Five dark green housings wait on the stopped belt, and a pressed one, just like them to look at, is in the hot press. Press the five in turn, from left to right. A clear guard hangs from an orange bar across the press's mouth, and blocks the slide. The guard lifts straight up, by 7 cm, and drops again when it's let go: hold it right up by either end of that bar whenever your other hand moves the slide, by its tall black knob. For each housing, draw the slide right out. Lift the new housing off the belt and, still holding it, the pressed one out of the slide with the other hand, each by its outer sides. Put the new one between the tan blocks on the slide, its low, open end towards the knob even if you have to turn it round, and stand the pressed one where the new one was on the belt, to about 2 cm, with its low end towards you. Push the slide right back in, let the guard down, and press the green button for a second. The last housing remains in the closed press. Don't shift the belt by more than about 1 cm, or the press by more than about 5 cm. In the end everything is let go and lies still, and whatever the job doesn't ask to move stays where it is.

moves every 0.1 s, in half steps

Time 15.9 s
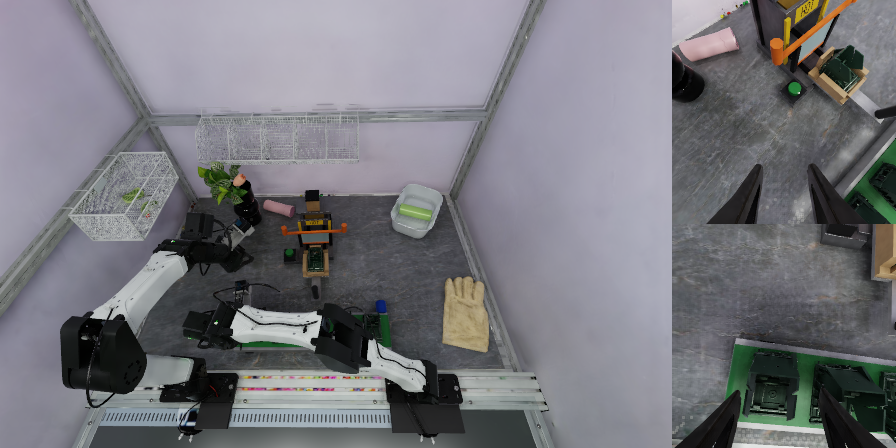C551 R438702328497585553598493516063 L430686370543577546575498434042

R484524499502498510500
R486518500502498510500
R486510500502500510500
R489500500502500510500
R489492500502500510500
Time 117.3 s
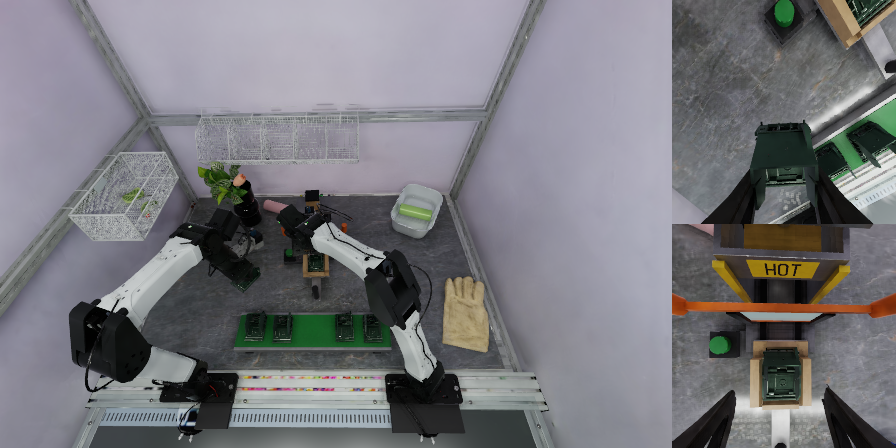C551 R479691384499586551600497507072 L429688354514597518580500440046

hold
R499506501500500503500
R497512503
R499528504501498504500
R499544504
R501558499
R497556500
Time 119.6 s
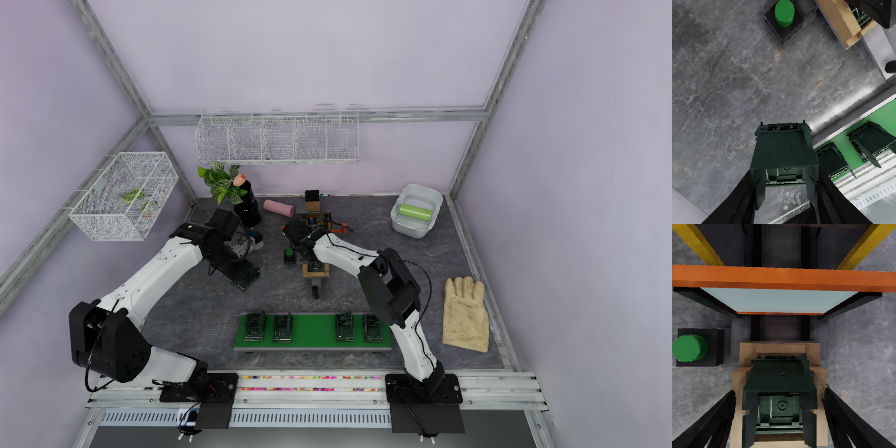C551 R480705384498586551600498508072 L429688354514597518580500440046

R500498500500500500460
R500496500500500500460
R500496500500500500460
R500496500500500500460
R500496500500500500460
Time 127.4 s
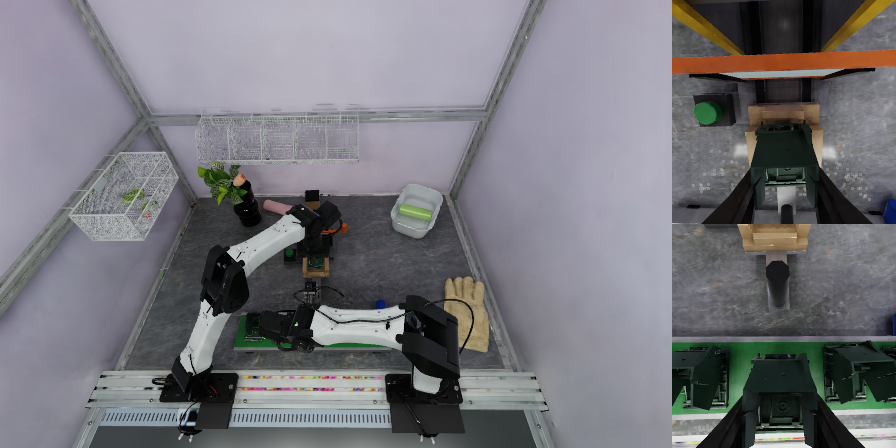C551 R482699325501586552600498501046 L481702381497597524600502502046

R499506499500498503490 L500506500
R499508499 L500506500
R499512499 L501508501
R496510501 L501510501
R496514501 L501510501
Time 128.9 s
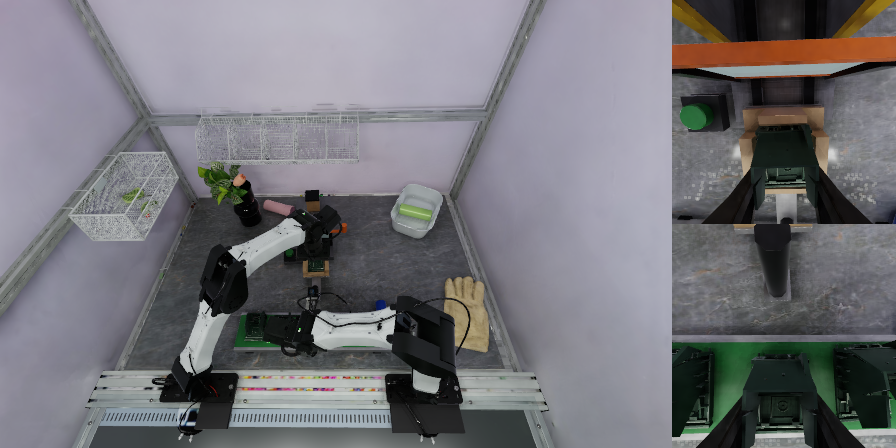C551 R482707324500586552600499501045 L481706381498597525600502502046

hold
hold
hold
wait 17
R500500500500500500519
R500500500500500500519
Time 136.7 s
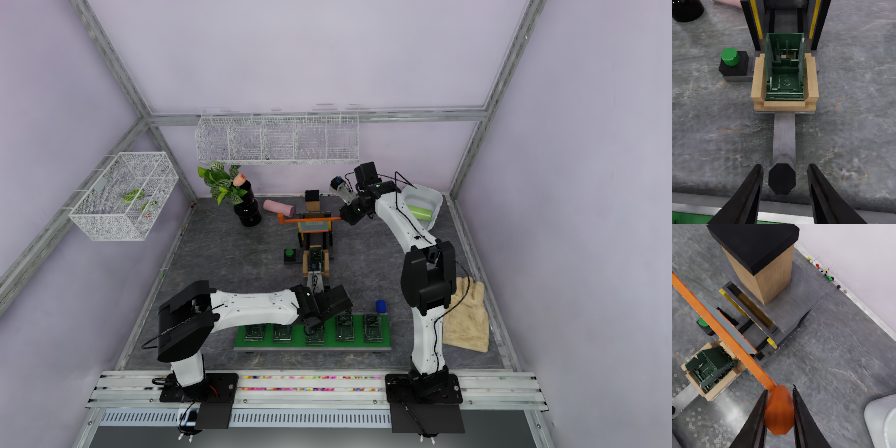C551 R504677406453578541565500576018 L483706350493570571600503507041

R499478507504502504490
R499482507504502504490
R496486507504502504490
R496486507504500504490
R496486507504500504490
R496486507504502504490
R494486506504500504490
R494486506504500504490 L500500500501500499460
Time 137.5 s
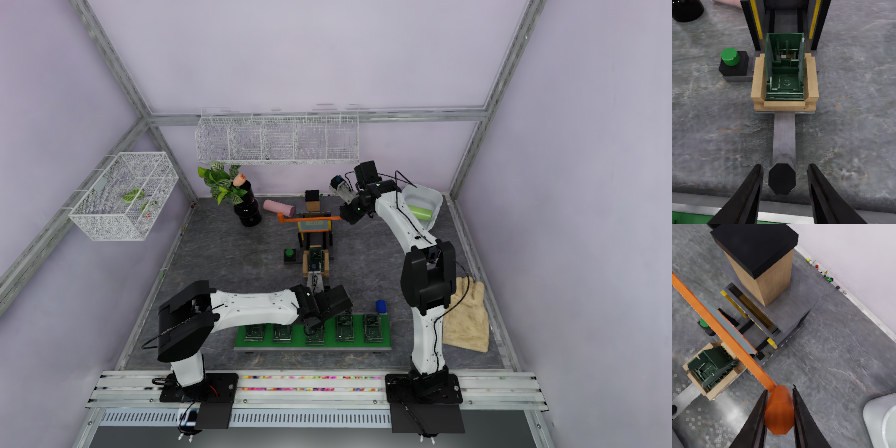C551 R504676406453578541565500576018 L483706350493570571600503507031

R497486506504500504490 L500500500501500499460
R496488504504500504490 L503500500500502497481
R494488506504500504490 L503500500500502500481
R496488504 L503500500500502500481
R496488504 L509500503500504497490
R496488504 L514498506500506497490
R496488504 L517498534499508496490
R496488504 L522498561500510494490
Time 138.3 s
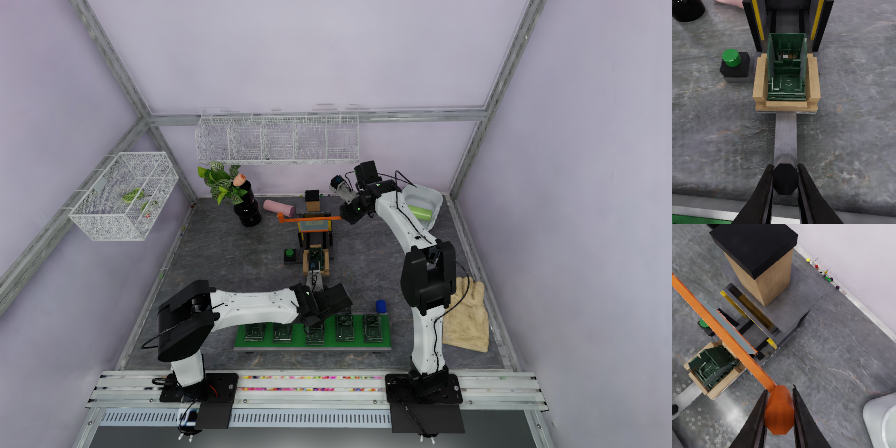C551 R504676406453578541565500576018 L482705352493570571600502507020

R496488504 L518498602499510496490
R496488504 L514500626499510499490
R496488504 L508500640497510500490
R496488504 L504502639499508501490
R496488504 L501502619499506501490
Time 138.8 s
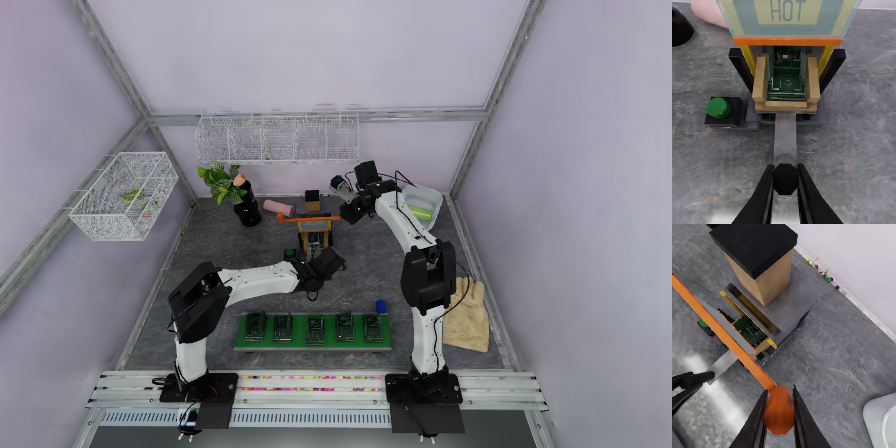C551 R504676406453578541565500576018 L481705377494570571600501507020

R496488504 L498504599499504501490
R496488504 L498504571
R496488504 L498504551
R496488504 L499504533
R496488504 L499504524
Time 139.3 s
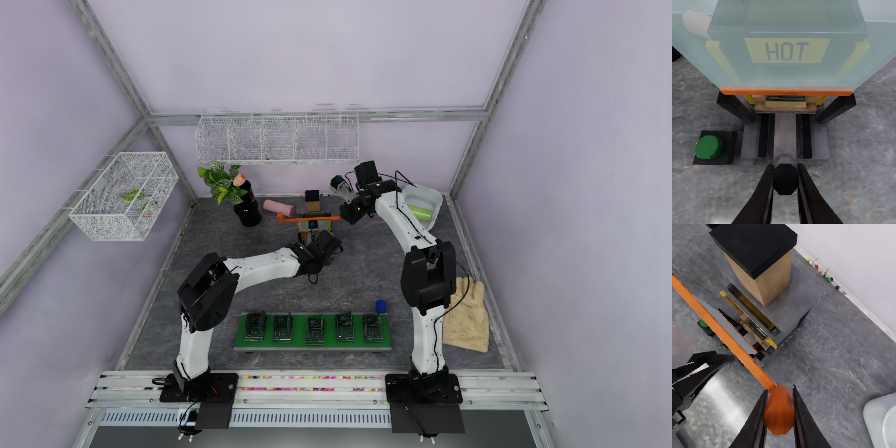C551 R504676406453578541565500576018 L481705388494570571600501507020

R496490504 L499504521
R496488504 L499504521
R494488509506500503490 L499504521500502503490
R493486510507500504490 L497504520
R492500517511500506490 L499504516500500503531
R492512523516500507490 L499504513500500503531
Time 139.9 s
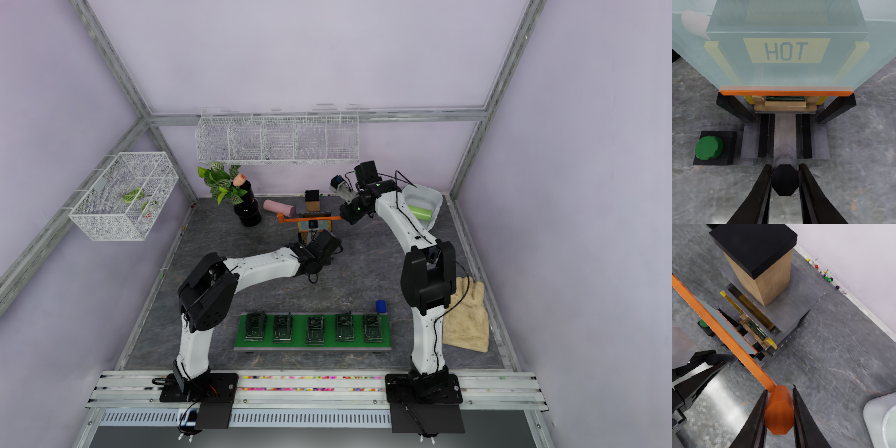C551 R504676406453578541565500576018 L481706388494570571600501507036

R493546521516500507490 L492500503497500506525
R492574520514498506490 L486494489494498506500
R494590511509498503490 L486466472494498506500
R497596503504498501490 L487436456494498506500
R499574501503498500490 L510402462506502494500
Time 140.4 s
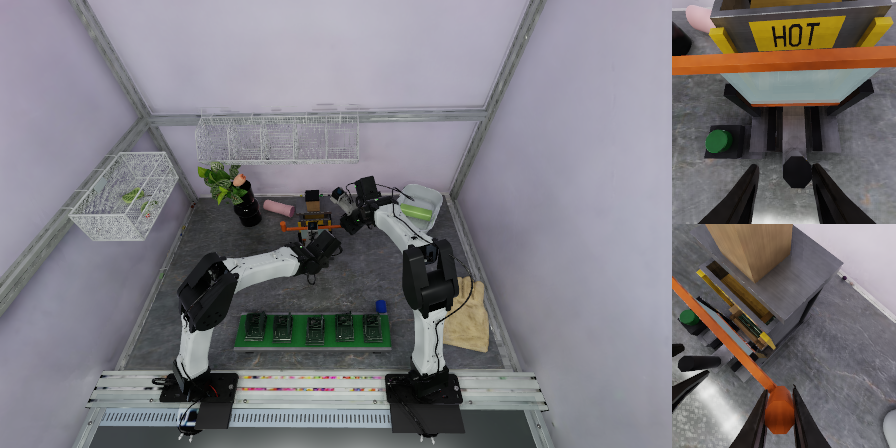C551 R504689406452576543566499575018 L479705385491572568600507506049

R500554497500496500490 L535374473515506481500
R500536497 L520394500524518476500
R500532497 L493428521527526476500
R500532497499496499525 L444476534525536486460
R500532497499496499525 L418500546527542490460
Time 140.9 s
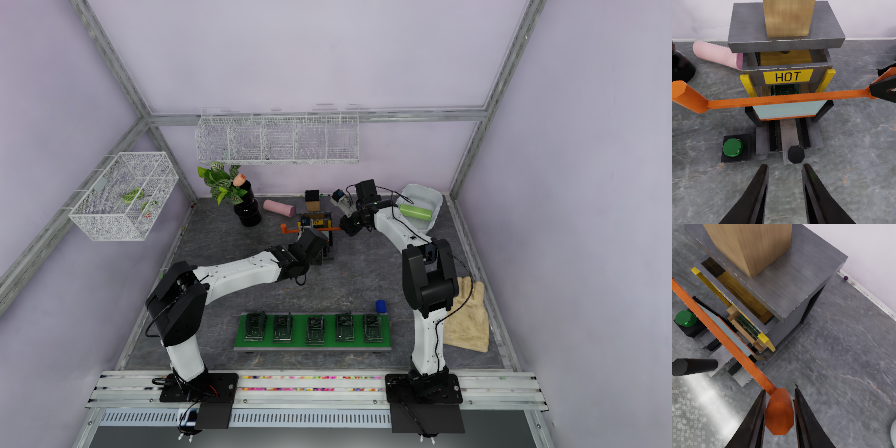C551 R502689407449572546566499575031 L474696384505565576600499494021

R503534494499496496520 L407510549525536494470
R518558473484498485500 L414506547527532495491
R525568466480500480500 L454504539524524493500
R524560467480500480500 L485510527520518491500
R522552471483500483500 L511516517515514490500
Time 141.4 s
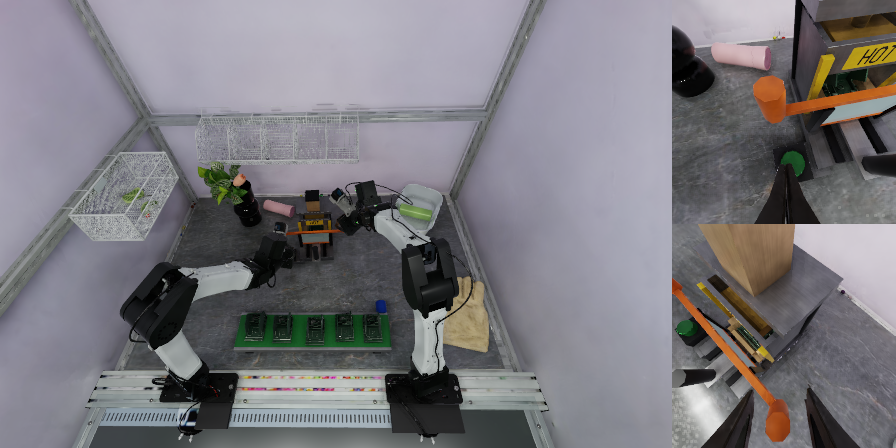C551 R502690408447571547565498576041 L455705390511560580599502485000

R517540477484500487500 L521534510511512491500
R513528481487500490500 L516550501503510494500
R507516487491502494500 L511554497497508497500
R504506493 L513528498499506496500
L510524496497506497500
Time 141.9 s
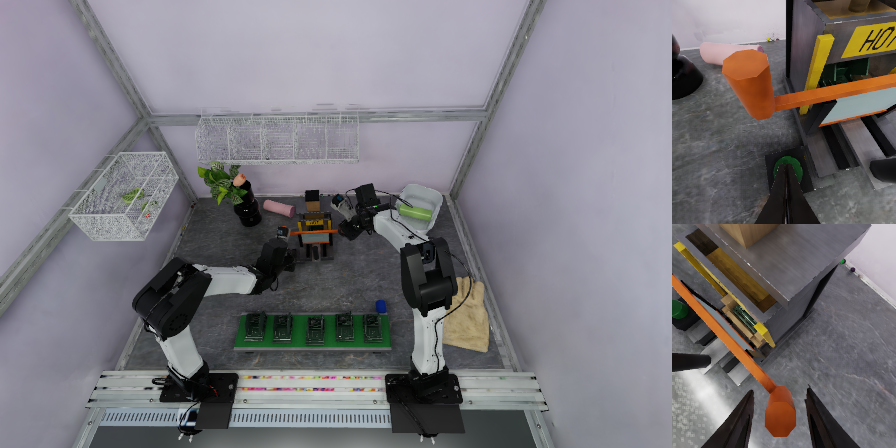C551 R504695405452576543565499576041 L456710391514556582598501483000

R497496500 L506528489493506499500
R497496500 L504528487492506500500
R497494500 L504528487490506502500
R499494501 L504528487490506502500
R499494501 L503528486490504502500
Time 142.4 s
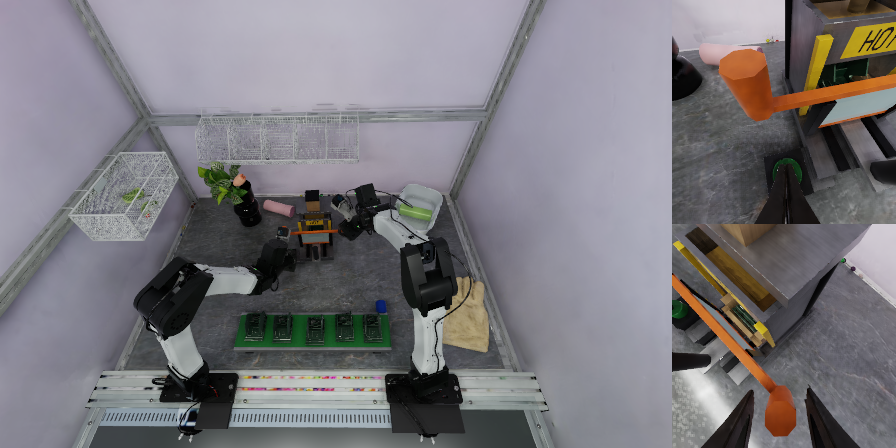C551 R504695405452577543565499576041 L456711392514555582598501482000

R499496501 L501524487492504500500
R499496501 L501522487492504500500
R499496501 L500520489492504500500
R499496501 L498518490493502501500
R499496501 L498516490493500501500
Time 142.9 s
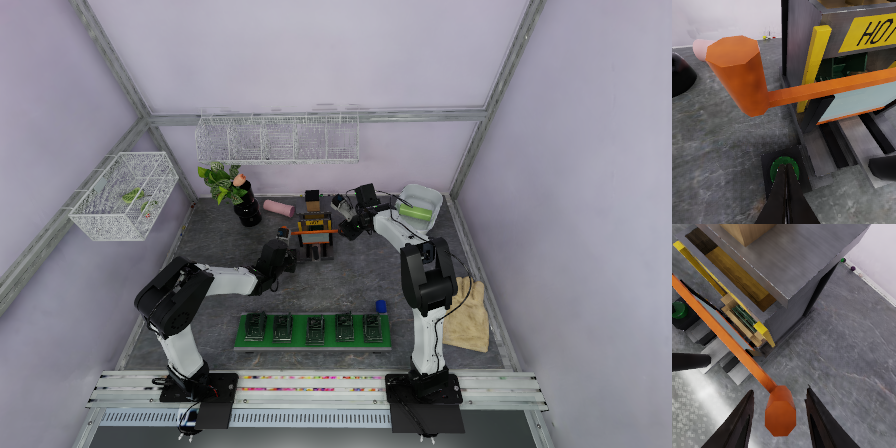C551 R504695405452577543566499575041 L457712391516556581598500481000

R499496501 L497516492494500503500
R497496500 L497516492494500503500
R499496501 L497514492494500503500
R499496501 L497514492494500503500
R499496501 L497514492494500503500
R497496500 L496514493494500503500
L496514493494500503500
L497514492494500503500
L497514492494500503500
L488504477487500507500
L478494462479498513500
L471448452479490516500
L461406451480480517500
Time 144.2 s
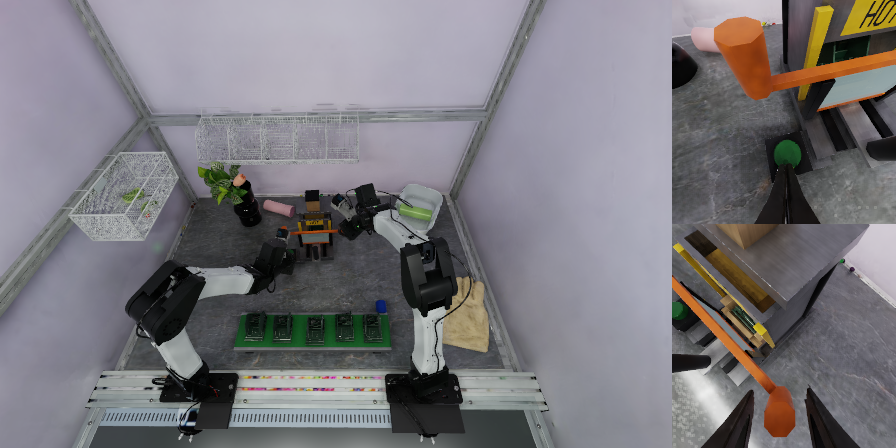C551 R504695406452576543566499575041 L455711385513565575598503480000

L495382462490470513540
L532356484504462504540
R500498500500500500460 L576370494511458497540
R500498500500500500460 L590400491510454496522
R501498499500500500482 L596448496508458491514
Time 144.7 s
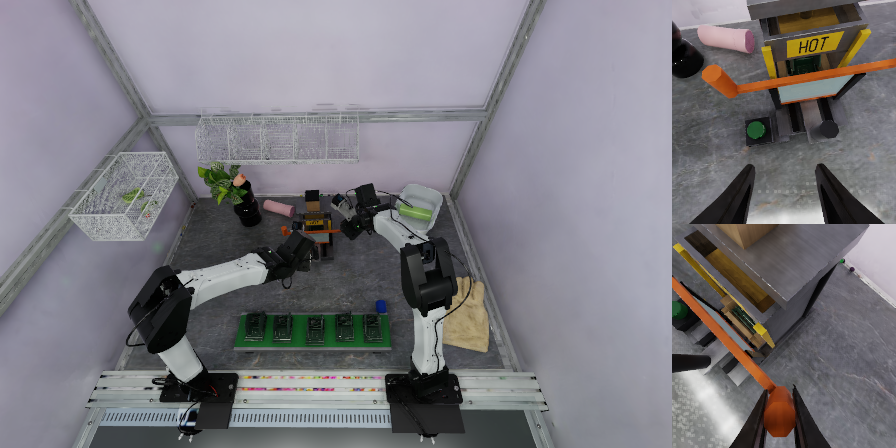C551 R504695406452576543566499575018 L470698378502573568599506491058

R503500494497498500483 L596474502510462487500
R503486489493498499483 L565486525515470484500
R504474482489498497483 L546482548522476483500
R503442480489498497490 L518480568524480484500
R503418480490498499490 L511474583527484484500
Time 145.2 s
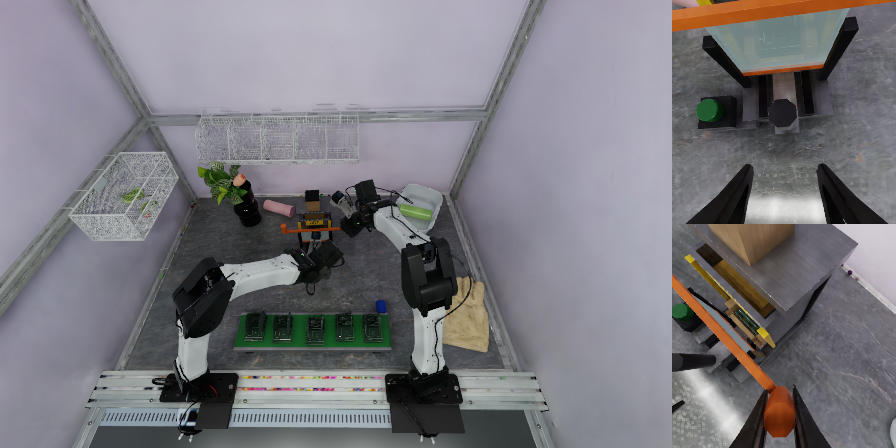C551 R504690406452577542565499576018 L480710376494578562600508499060

R501406487494500500490 L508464589530486484480
R500400494500500503490 L508458586530488484480
R499420499 L516444569530492484489
R497440500503500503490 L522434558528494486500
R497462500 L526428551528496486500
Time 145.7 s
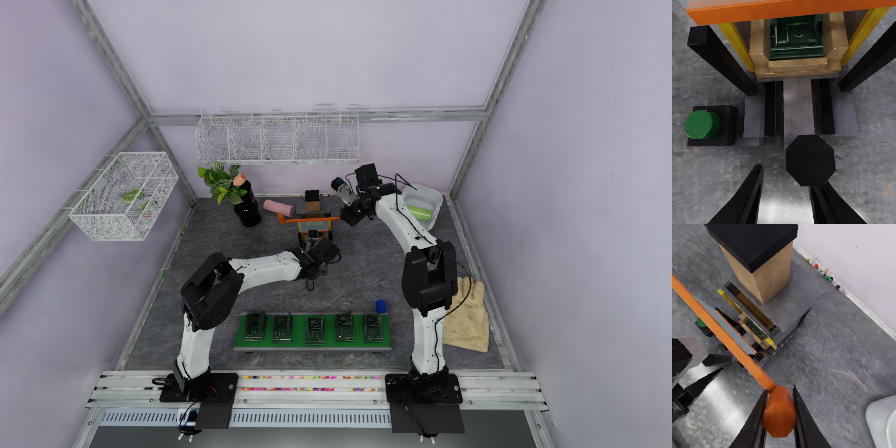C551 R504678406452577542565499576018 L478715381491578562600508504041

R497476500 L525428549528496486500
R499482501 L523430548527494487500
R499482501 L522432546527494487500
R499482501 L517438542525494488500
R497482500 L507456530518496493500
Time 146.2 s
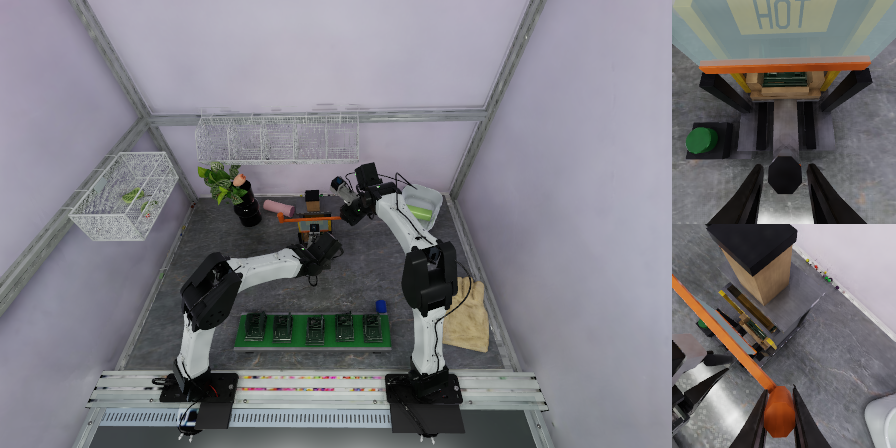C551 R504677406452577542566499576018 L481710385494574567600504505041

R497482500 L500472517513496496500
R497484500 L500478508508498497500
R497484500 L501482504
R499484501 L500486500
R499484501 L501488499
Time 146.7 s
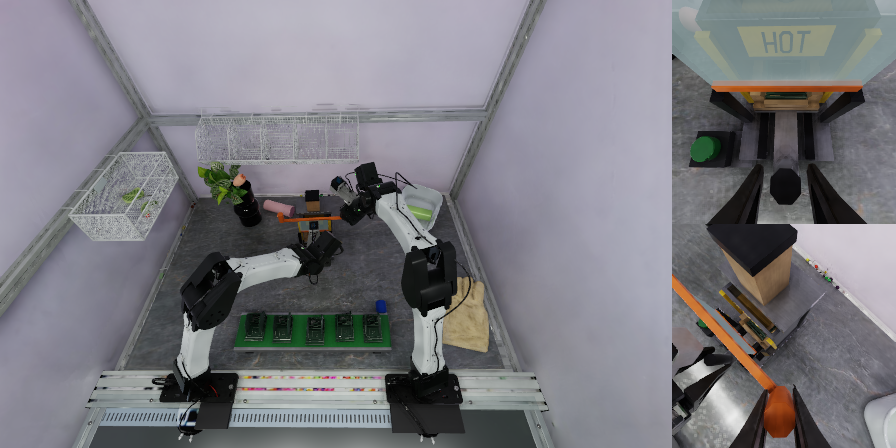C551 R504677406453578542565499576018 L481707388494570571600502507041

R497486500 L500490497
R497486500 L500494497
R499486501
R497486500 L500504497
R499486501 L500506497
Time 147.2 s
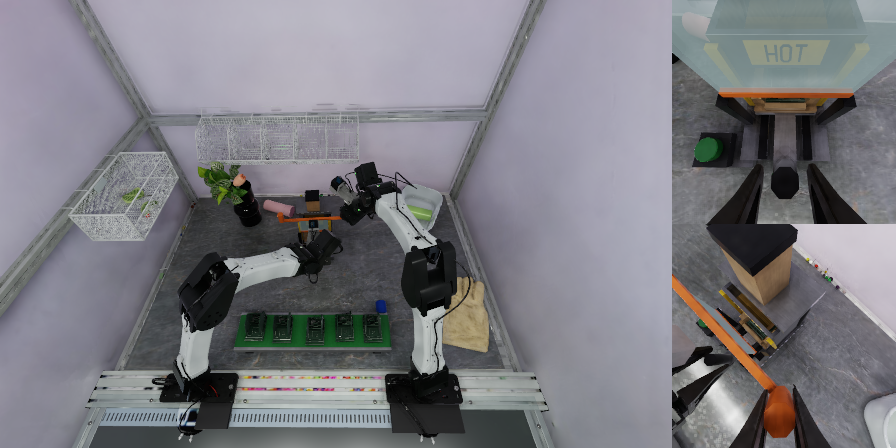C551 R504677406453578541565499576018 L481705388495569572600501506041

R499486501 L500506497
R499486501 L500506497
R499486501 L500506497
R497486500 L500506497
R497486500 L500506497
R499486501 L500506497
R499486501 L500506497
R497486500 L500506497
R497486500 L500506497
R496486501 L500506497499500501460
R499486501 L500506497499500501460
R499486501 L499506496499500501482
R497486500 L500506497499500501481
R497486503 L500504497499500501481
R497486500 L496504496
R499486501 L493504496499496501490
R499486501 L488504466
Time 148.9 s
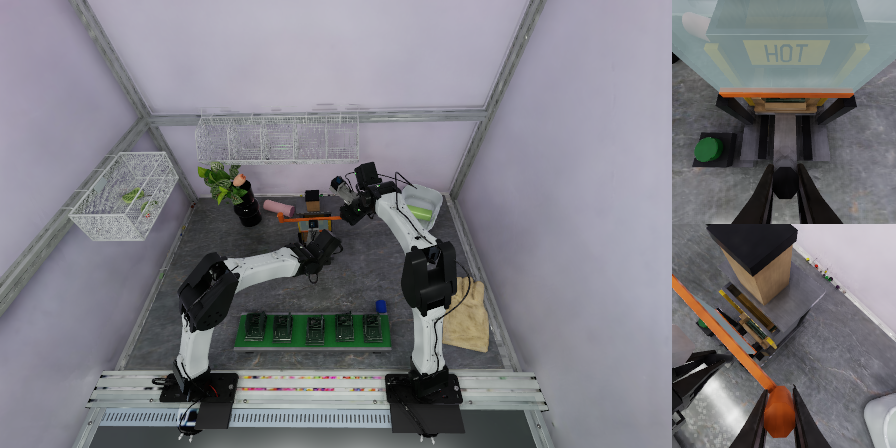C551 R504677406453578541565499576018 L481705388494569572600501507020

R499486501 L487506436500492503490
R499486501 L485508393499492504490
R497486500 L485508364499490507490
R497486500 L487510353497492509490
R499486501 L489510354497492509490
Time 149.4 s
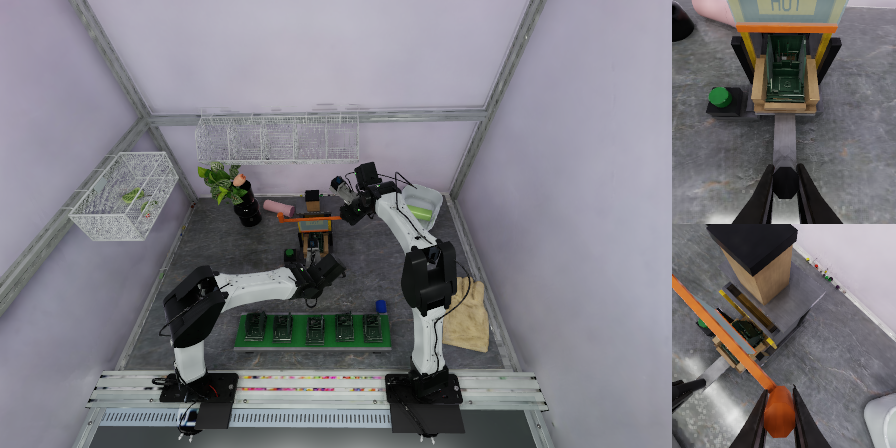C551 R504677406453578541565499576018 L482705367495569572600500507020

R499486501 L493508373497494506490
R497486500 L499508390499498504490
R497486500 L498506419
R497486500 L499506441
R497486500 L501504459
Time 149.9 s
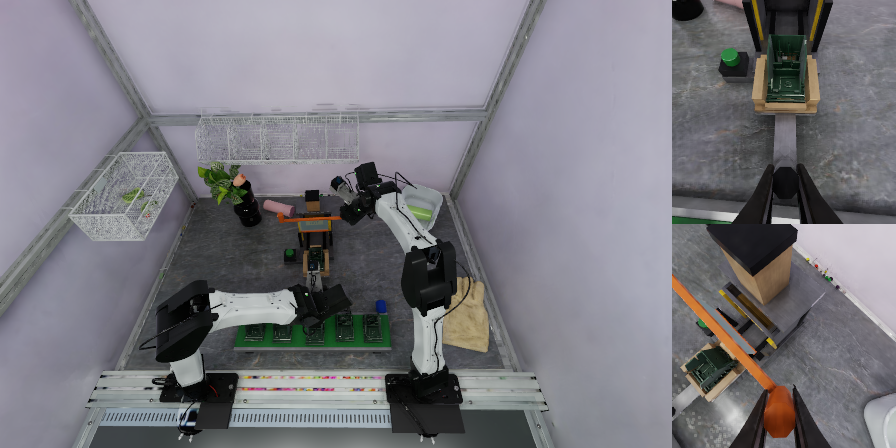C551 R504677406453578541565499576018 L483706351494569572600501507020

R496486501 L501504470
R496486501 L503504472
R499486501 L504504473
R496486504504500504490 L504504473499502501490
R496484507507500504490 L505504474
R493498513511500506490 L507504479499502501531
R492510520516500507490 L504504484499502501531
R492546520516500507490 L494500483499502507525
R493580518514500506490 L479492496497496511500
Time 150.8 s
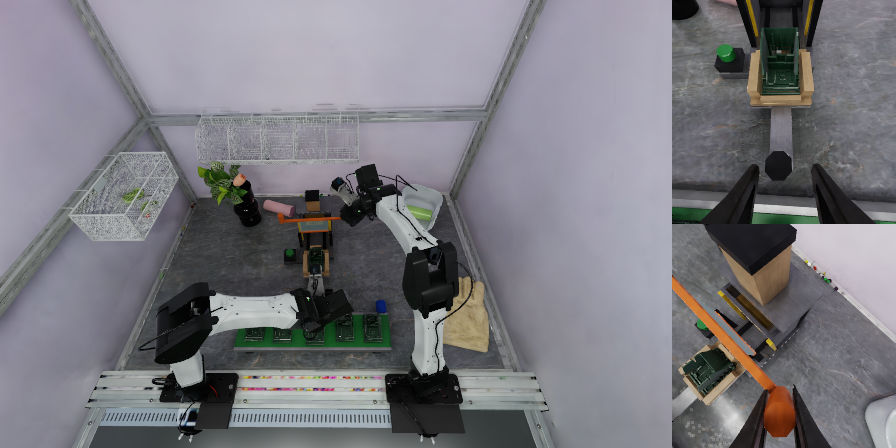C551 R504677406452577543566499575018 L484706348496569572600501505049

R494604511506498503490 L469462492494496514500
R499616504500498500490 L469430486496496516500
R499596501 L487386479496494507515
R499582499497498497490 L501356470494494500515
R499566499 L529374453489496494508
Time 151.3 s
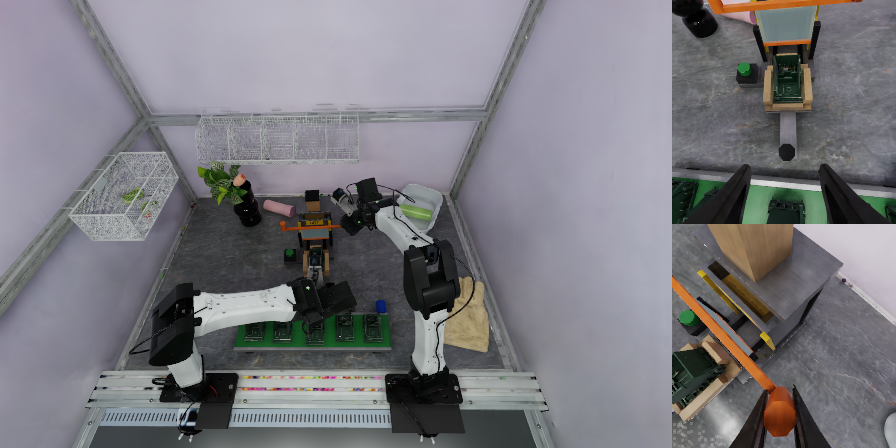C551 R504688406451575544566499575018 L483693346491571570600507506063

R500560497 L543408439483496495500
R500560497497498497525 L557466424477498497500
R500560497497498497525 L571514419475498503500
R501560499496498496520 L571562422473500505500
R507566493491500492500 L573582426477500500500
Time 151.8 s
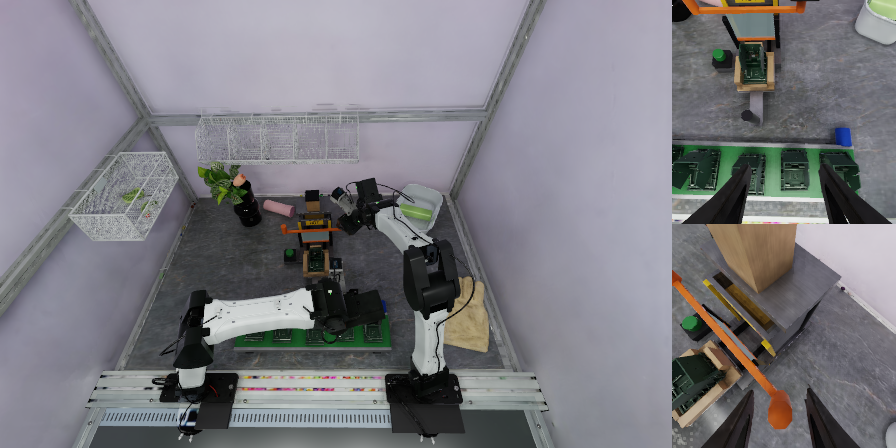C551 R503688407448572546565498576041 L500683332499578562600500502063

R510566490490502490500 L545582446484498502500
R510558490491502492500 L528576463489496503500
R510546496491502492500 L514552483493496501500
R508526500496502493500 L503536491496496501500
R506506503 L499526496
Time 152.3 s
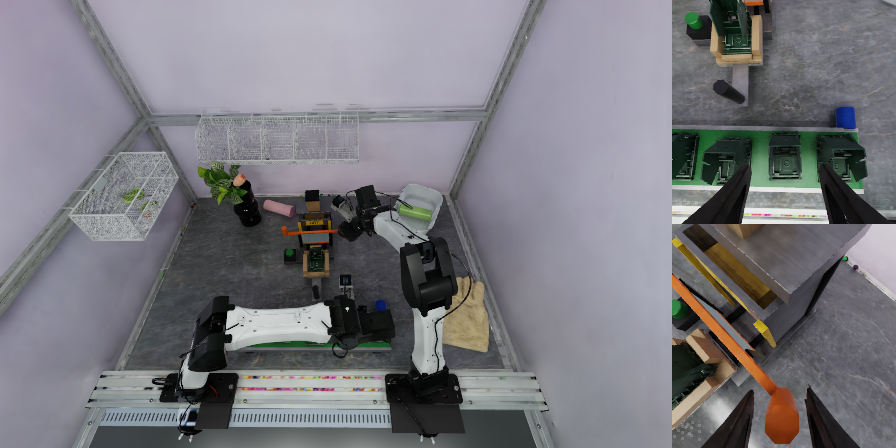C551 R504696405451576542566500575041 L505693326498581558600502501063

R503494503 L500520497
R501492501 L500516497
R500492500 L500514497
R500492500 L500514497
R500492500 L499514499
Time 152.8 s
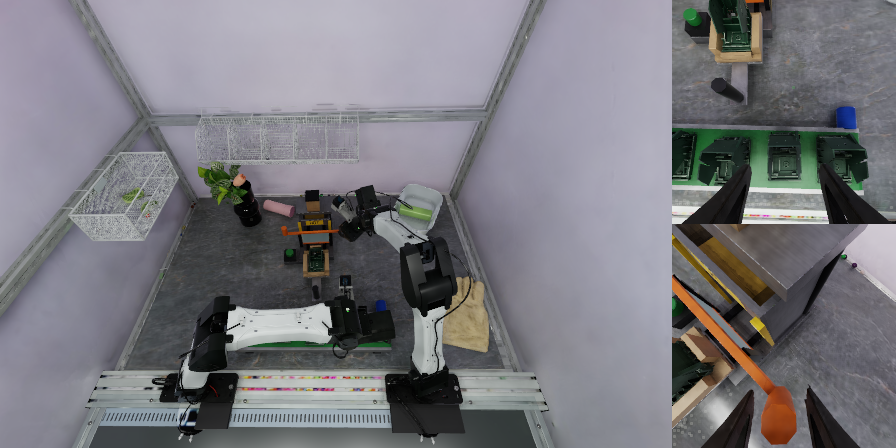C551 R504697405452577543566499575041 L505694326498582558600501502063

R499492501 L499512499
R499492501 L499506499
R499492501
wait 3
L500506497
L503514494501498499500
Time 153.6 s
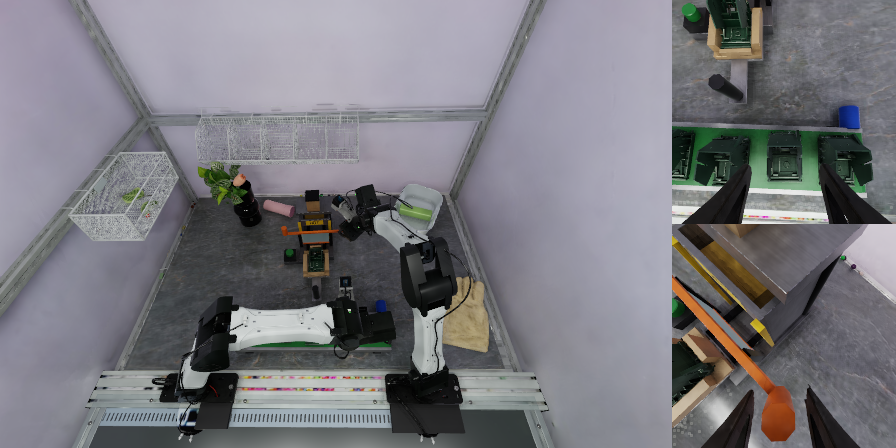C551 R504696405452577543566499575041 L505695326497582557600502503063

L501530493
L501546493
L503556497
L506556500
L507548501
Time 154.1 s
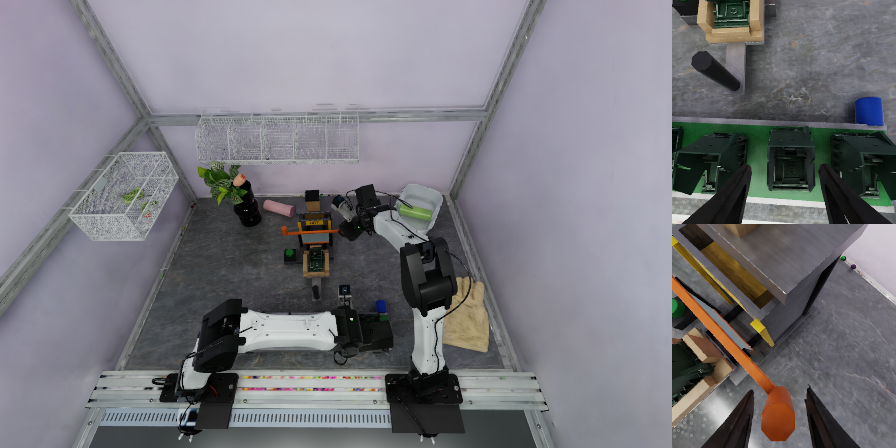C551 R504696406452577543566499575041 L503705324494582557600504504063

L507540501
L509526503501500496500
L509514503
L507506501
L504502501
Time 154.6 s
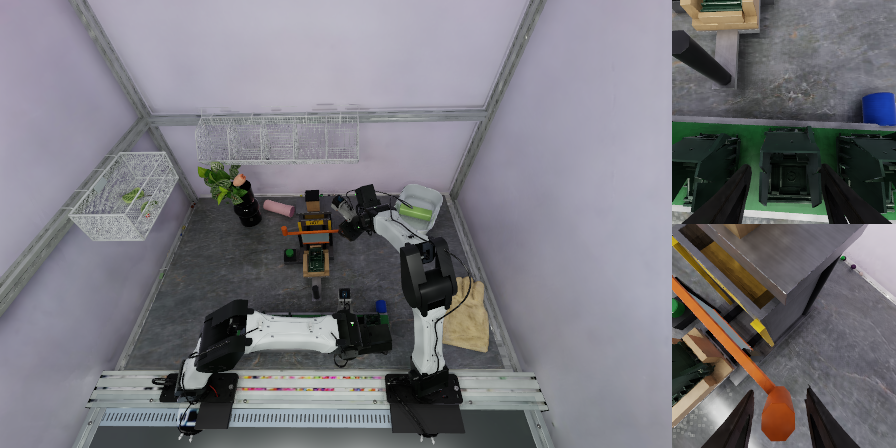C551 R504696406452577543566499575041 L504709324495582557600503504063

hold
hold
hold
hold
hold
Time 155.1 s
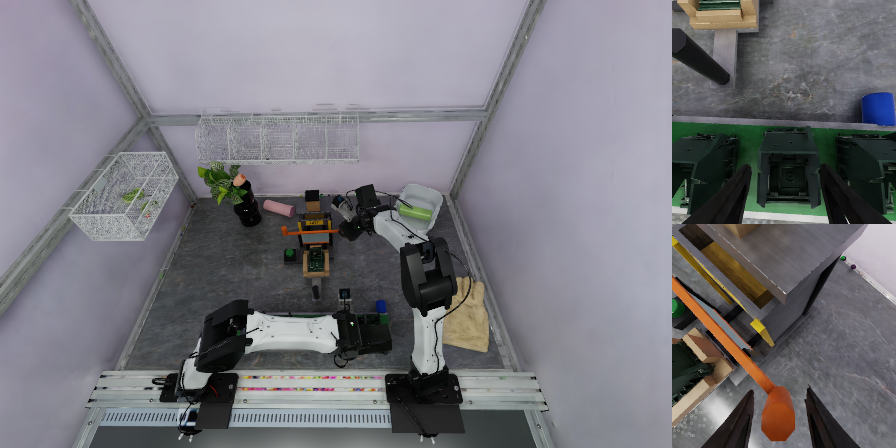C551 R504696406452577543566499575041 L504709325496582557600503504063

hold
hold
hold
L500498500500500500460
L500498500500500500460
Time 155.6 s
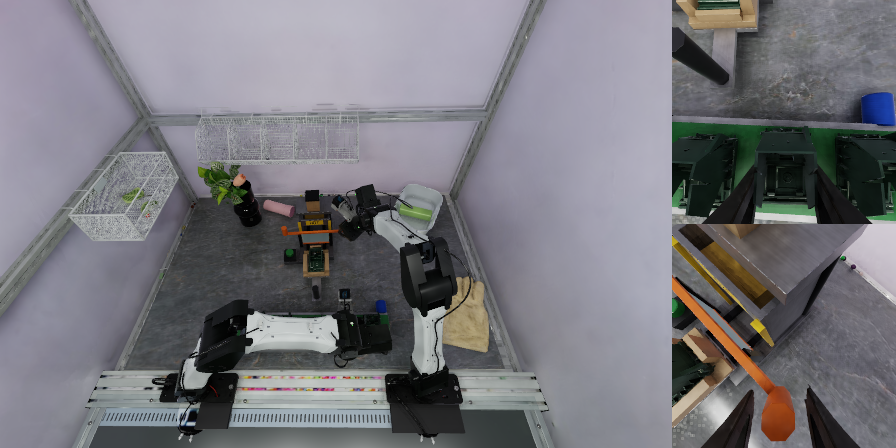C551 R504696406452577543566499575041 L504709325496582557600502504046

L499498501500500500460
L499498501501500501460
L499498501501500501460
R500500497
R500500494
R507488484496498501500 L497484500
R514478474493498499500 L496472501500500503490
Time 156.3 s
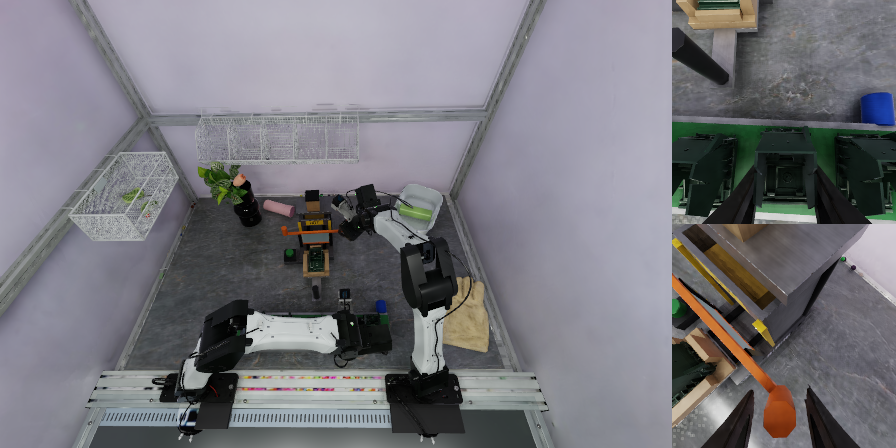C551 R504695405452577542565500576041 L504709324496582557600503504046

R524456467493500499500 L496444501
R534436466 L499416501
R539428483500518494530 L501398501500502497490
R541430495504534490530 L497392503
R511466486498558484516 L479404510501510493490
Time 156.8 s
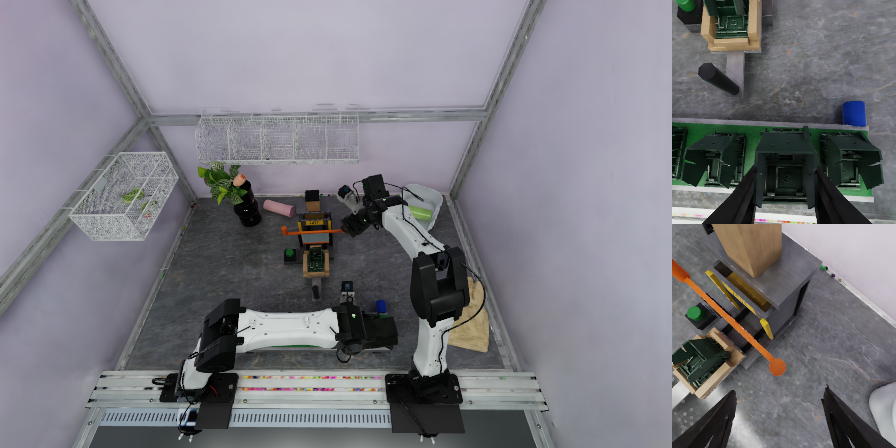C551 R509682402454576546569498572071 L506699325495582557600503504046

R484500470491576483500 L463414517501516487490
R443534444481586485500 L418436526501526490490
R427556429477594486500 L391452539501530490490
R426566430474594489500 L368468547499536493490
R426570441479592490500 L366474548497540492490
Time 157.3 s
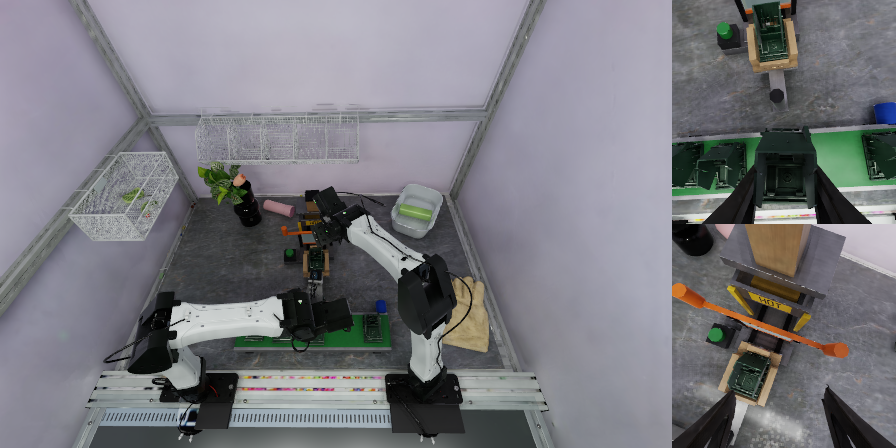C551 R489681388480582553593499537071 L480691330501583556599505491046

R436572465483576495500 L372476545498544490490
R447574474487560496500 L379478544498544490490
R481558487491542494500 L397480542501538490490
R506544500494530492500 L411482542504532493490
R520534505498522490500 L447484532506524494490
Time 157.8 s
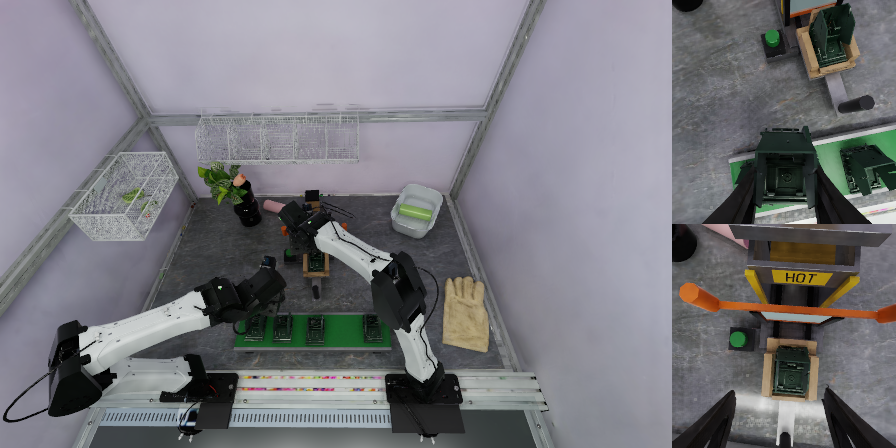C551 R477687383490586551599503514071 L450690338508585553598503479045

R520532508500514489500 L472484526508518494490
R518536507498510487500 L502482516507516493490
R518536507498508487500 L513484510507512490490
R517536505498508487500 L517482508506508489490
R517536505497508486500 L517482508506506489490
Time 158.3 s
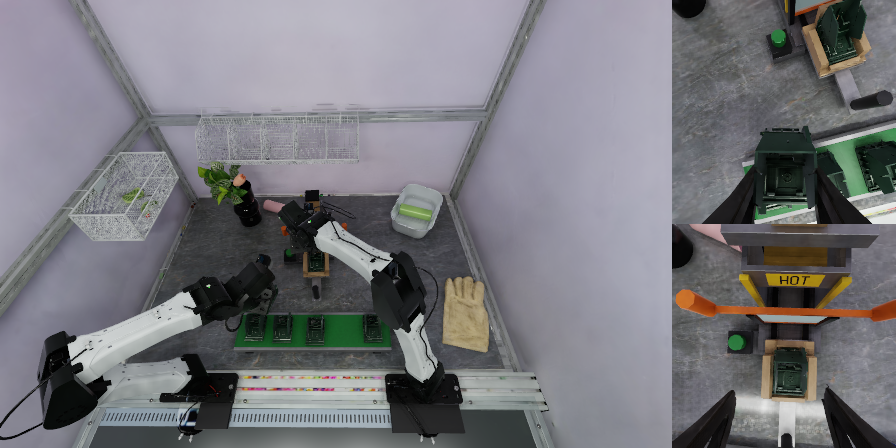C551 R478687383492585551599503510071 L447690339509585552596505474046

R516534504498506487500 L516480510506506489490
R511526503498504490500 L516480510507504487490
R507510501 L513482510507504490490
R504504499 L510486507506502491490
R501504499 L506494503
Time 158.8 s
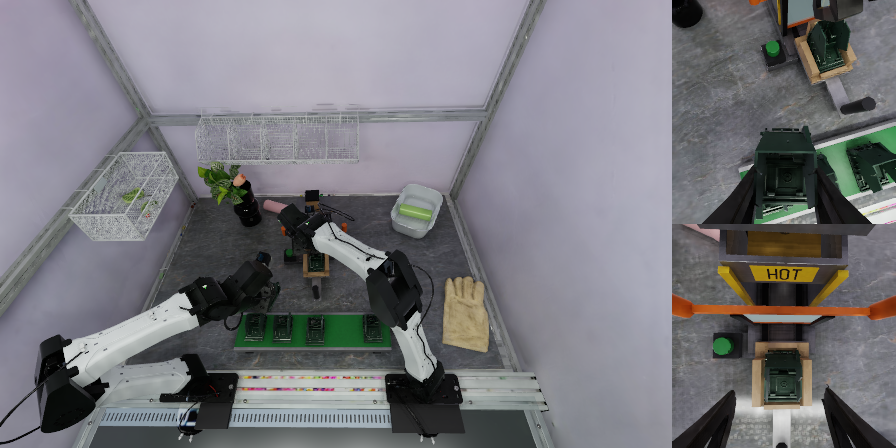C551 R479690384498586551600498508071 L449688341515583554596501472046

R500504497
hold
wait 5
R500506500
R499514501
R499528501
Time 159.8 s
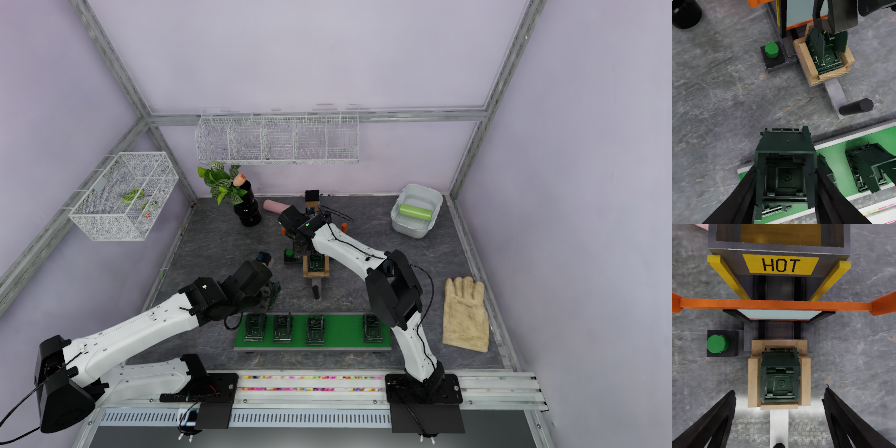C551 R480692383499586550600497508071 L449688341515583554596501472046

R494536503501498504500
R493546504
R490546507503498506500
R487536510504498507500
R487532510504498507500
